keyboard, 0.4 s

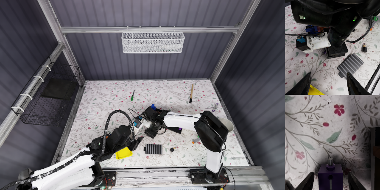R 50 853 386, -24 96 14, 49 0 87, 60. L -26 706 301, 56 61 56, 71 0 -70, 61. Camera 872, 0 78 63, 100 0 0

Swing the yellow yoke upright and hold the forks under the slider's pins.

R> x60
